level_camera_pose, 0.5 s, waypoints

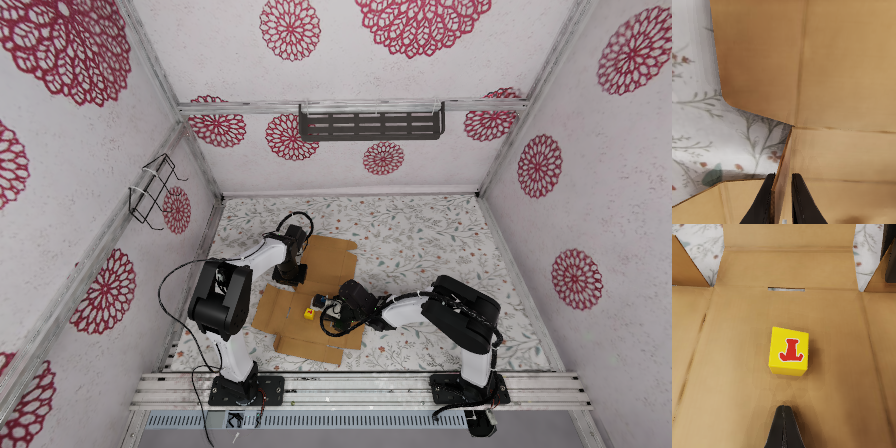R -57 876 328, -75 65 11, 15 0 99, 0. L -162 857 440, 1 100 5, 99 0 -16, 14. Camera 891, -2 78 63, 100 2 0
R486719332425565511515500599000 L460714360501600505599500484014

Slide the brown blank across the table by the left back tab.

L459712361499600508599503484000
